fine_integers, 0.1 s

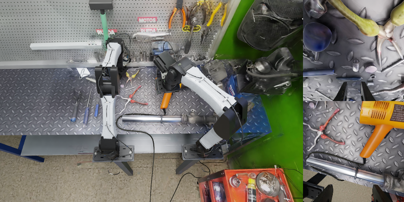R 254 -29 215, 22 18 -96, 17 -97 -14, 59. L 447 227 60, -15 12 -98, -55 -84 -2, 21. Camera -196 45 949, 47 -2 -88, -2 -100 1
25420,-2880,21521,-29509,-2328,-3496,5895,44732,22747,6030,-29304,8686,2752,2148

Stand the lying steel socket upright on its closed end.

25434,-2869,21523,-29497,-2328,-3497,6016,45070,22104,5687,-29126,8937,3007,2150
